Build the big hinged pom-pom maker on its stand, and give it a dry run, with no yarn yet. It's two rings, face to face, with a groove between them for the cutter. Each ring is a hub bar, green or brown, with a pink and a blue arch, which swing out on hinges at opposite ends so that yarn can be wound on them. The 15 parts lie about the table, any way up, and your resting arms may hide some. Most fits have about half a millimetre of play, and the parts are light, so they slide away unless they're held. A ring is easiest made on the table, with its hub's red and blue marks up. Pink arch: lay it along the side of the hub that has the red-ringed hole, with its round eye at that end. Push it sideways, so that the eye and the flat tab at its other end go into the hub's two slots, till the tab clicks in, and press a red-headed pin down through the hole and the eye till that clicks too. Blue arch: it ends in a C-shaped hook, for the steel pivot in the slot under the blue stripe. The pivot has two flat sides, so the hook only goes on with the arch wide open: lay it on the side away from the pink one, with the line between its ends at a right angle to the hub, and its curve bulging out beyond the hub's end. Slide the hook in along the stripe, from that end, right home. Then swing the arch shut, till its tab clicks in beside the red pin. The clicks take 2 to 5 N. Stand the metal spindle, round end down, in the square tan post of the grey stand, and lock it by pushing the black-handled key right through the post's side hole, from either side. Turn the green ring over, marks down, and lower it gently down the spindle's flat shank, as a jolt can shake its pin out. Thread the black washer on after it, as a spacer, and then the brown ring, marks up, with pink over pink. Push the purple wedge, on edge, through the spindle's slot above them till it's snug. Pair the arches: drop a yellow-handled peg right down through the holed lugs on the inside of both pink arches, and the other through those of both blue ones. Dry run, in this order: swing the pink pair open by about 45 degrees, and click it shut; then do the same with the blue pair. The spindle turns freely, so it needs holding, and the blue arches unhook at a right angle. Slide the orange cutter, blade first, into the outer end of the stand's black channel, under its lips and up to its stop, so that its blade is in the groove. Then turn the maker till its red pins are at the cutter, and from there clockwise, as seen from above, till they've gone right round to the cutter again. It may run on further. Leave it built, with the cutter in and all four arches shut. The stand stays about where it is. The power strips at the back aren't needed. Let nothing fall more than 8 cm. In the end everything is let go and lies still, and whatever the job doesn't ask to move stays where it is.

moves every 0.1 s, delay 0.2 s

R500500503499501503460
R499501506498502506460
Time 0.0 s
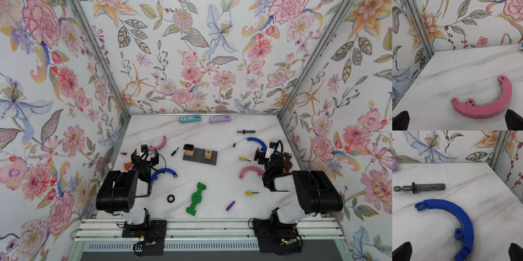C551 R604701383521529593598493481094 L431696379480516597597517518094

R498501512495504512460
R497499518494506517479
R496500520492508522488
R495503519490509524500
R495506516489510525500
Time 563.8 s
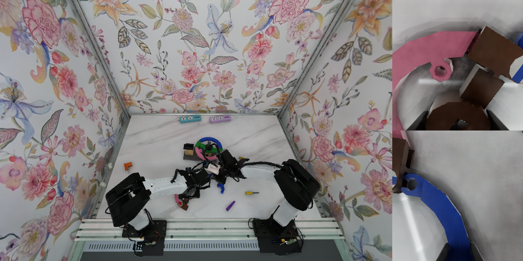C551 R524721350452586516532500595018 L493721327499599516600500507054

R497499496
R498499497
R498499498
hold
hold
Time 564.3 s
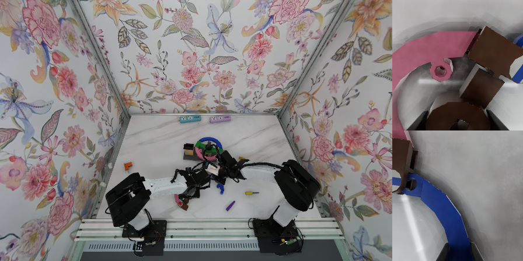C551 R524721349452586517533500595018 L493721327499599516600500507054

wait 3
R499499498
R499499498
R498499497
R498499497
R498499496
R498499496
R498499496
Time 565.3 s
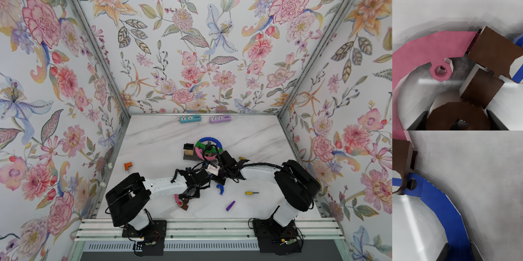C551 R524721349453587517533500594018 L493721327499599516600500507054

R498499497
R498499497
R498499497
R498499497
R498499497
R498499497
R498499497
R498499498
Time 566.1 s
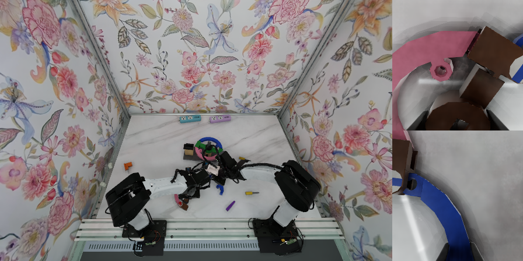C551 R524721348453587517534500594018 L493721327499599516600500507054

hold
hold
hold
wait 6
R501499504
R501499504
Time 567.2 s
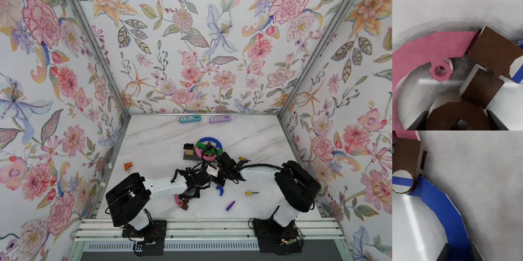C551 R523721347453587516532500595018 L493721327499599516600500506054

R501499504
R501499504
R501499504
R501499504
R501499504
R501499504
R501499504
R500499503
R500499503
R500499503
R500500501
R499499500
R499500498499502500490
R499500496
R499500496
R498500495
R499500495
R499500495
R499500495
R499500495
R499500495
R499500495
R499500495
R499500495
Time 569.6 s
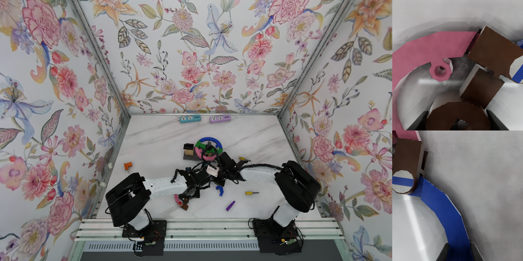C551 R523721347453587516532501595018 L493721327499599516600500506054

R499500497
R499500498
R499500498
R499500498
R499500498
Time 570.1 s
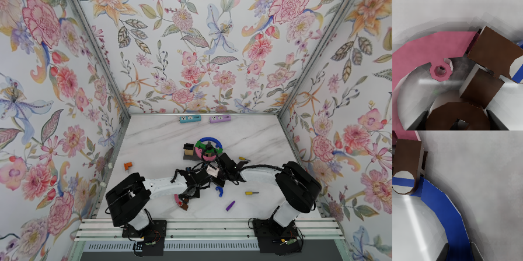C551 R523721346453587516534501594018 L493721327499599516600500507054

R499500498
R499500498
R499500498
R499500498
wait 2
R498500498
R498500498499499501490
R498500497
R498500497498498501490
R498500497
R498500497
R498500497
R498500497
R498500497
R498500497
R498500497
R498500497
R498500497
R498500497
R498500497
R498500497
R498500498
R498500498499499501514 L500500500500500500539
R498500498499499501511 L500500500500500500539
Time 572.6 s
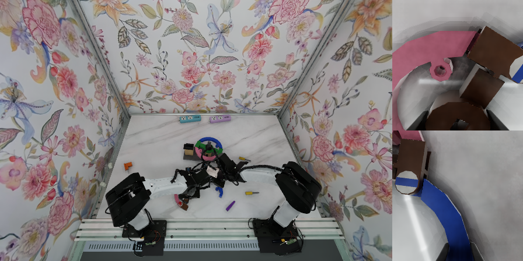C551 R522721345453587516534501594018 L493721326499599516600500507054

R498500499500500501509 L500500500500500500532
R503499516507504499500
R505499525512507498500
R505499529513507497500
R506499530514508496500
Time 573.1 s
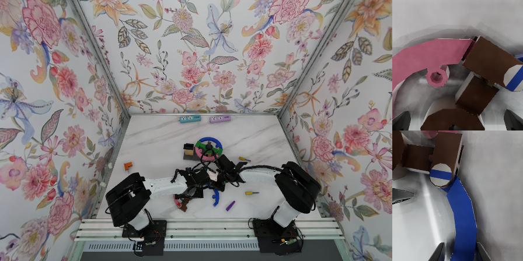C551 R521721337449586500526515595029 L493722326499599515600500506092

R506499531514508496500
R506499531514508496500
R506499531514508496500
R506499531515508496500
R506499531515508496500
R506499531515508496500
R506499531515508496500
R506499532515508496500
R506499531514508496500
R506500529514508496500
R507500528513508496500
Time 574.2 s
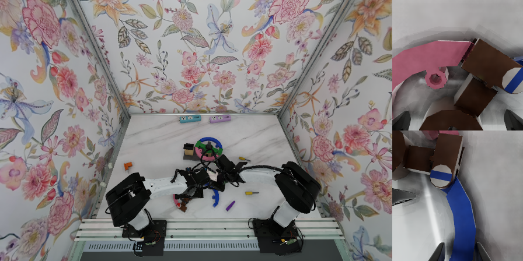C551 R520721337448586500525515595029 L493722326499599515600500506092

R507501528513508496500
R508501527513508495500
R507501526512508495500
R508501526512508495500
R508501526512508495500
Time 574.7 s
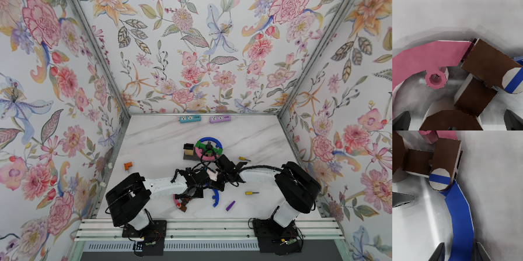C551 R520721337448585501525515596029 L493722326499599515600500506092

R508501526512508495500
R508501526512508495500
R508501526512508495500
R508501526512508495500
R508501524511507495500
R508502521510507495500
R508502516507506495500
R508503513506505495500
R508503512505505496500
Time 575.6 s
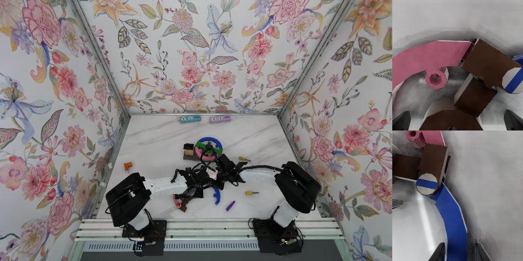C551 R520721340448585506527510596029 L493722326499599515600500506092

R508502512505505496500
R508503511505505496500
R508503511505504496500
R508502511505504496500
R507502511505504496500
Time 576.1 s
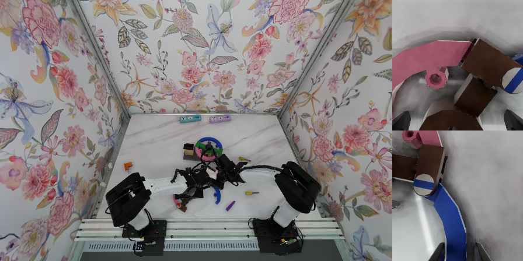C551 R520721341448585508528508596029 L493722326499599515600500506092

R507502511505504496500
R507502511505504496500
R507502511505504496500
R507502511505504496500
R507502509504504496500
R505501507503503497500
R504501504502502498500
R502500503
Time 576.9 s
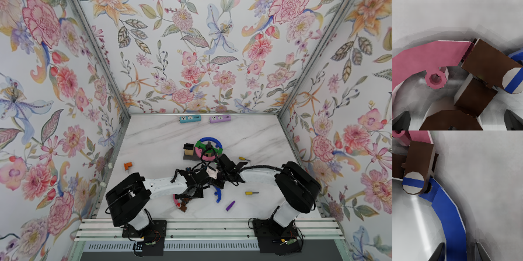C551 R521721343450586511530505595029 L493722326499599515600500506092

R502500502
R502500502
R501500501
L500494500
L500489499
L500477498
L502465499
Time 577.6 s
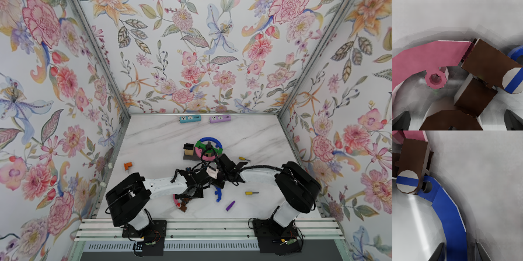C551 R521721344451586513531504595029 L493722326499599515600500506092

L500459505501498498500
L494461510501497498500
L482474519501493498500
L474484528501490498500
L476489528501491498500
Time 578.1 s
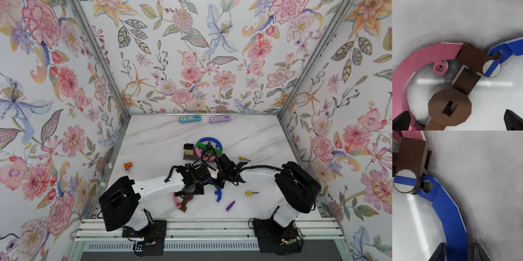C551 R522721344452587513531503595029 L494712327501599517600498507092

L481492526502493497500
L486492523502496497500
L487492522503496496500
L490492521503497496500
L494492519503498496500
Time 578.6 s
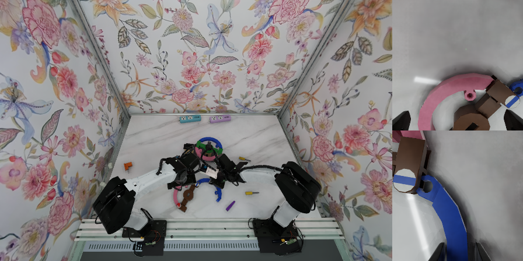C551 R522721344452587513532503595029 L483709338500599517597496523092

L498493514503499497500
L499493513503499497500
L500493513503499497500
L499493514503498497500
L499493514503499497500
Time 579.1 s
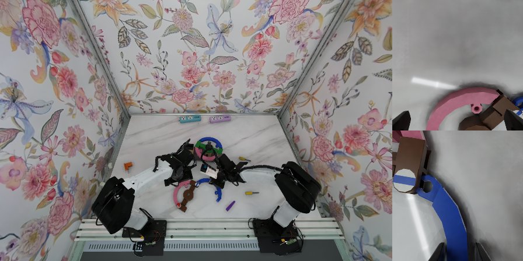C551 R522721344452587513532503595029 L480709341501598518596495527092

L499493515503499497500
L500493514503499497500
L502493512503500497500
L504493510503500498500
L504493509503501498500
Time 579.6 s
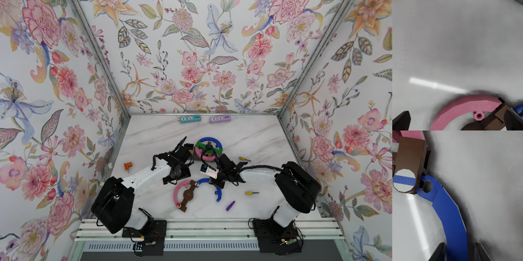C551 R522721344452587513532503595029 L477708344501598518595493530092

L504493509503501498500
L504493509503501498500
L504493508503500498500
L504493508503500498500
L504493508503500498500
L504493508503500498500
L504493508503500498500
L503493508502500498500
L503494507
L502496506
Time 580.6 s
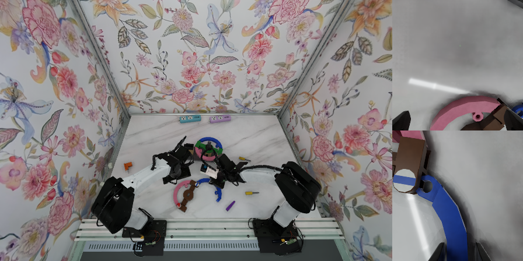C551 R522721344452587513532503595029 L477708345502598519595492530092

L501498503
L501498503
L501498503
L501498503
L501498503
L501498503
L501499502
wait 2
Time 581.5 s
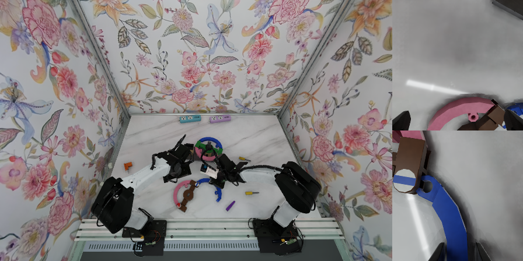C551 R522721344452587513532503595029 L478707346503598520595490530092

R500500499500502500500
R500500497500504500500
R500500496500505500500
R499499496501506499500
R498499498501505499500
R499500501502504499500
